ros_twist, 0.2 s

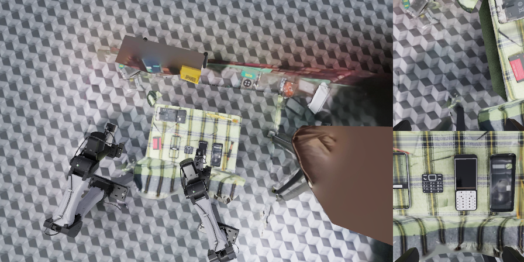R 286 -85 166, 32 5 -95, 20 -98 2, 79. L 263 315 203, 42 0 -91, 0 -100 0, 88. Camera 380 -46 1331, 5 2 -100, 35 -94 0

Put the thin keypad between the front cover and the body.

right_twist: {linear: {x: 0.000, y: 0.003, z: 0.001}, angular: {x: 0.00, y: 0.01, z: -0.01}}
right_gripper: {position: 0.080}
left_twist: {linear: {x: 0.000, y: 0.000, z: 0.000}, angular: {x: 0.00, y: 0.00, z: 0.00}}
left_gripper: {position: 0.089}
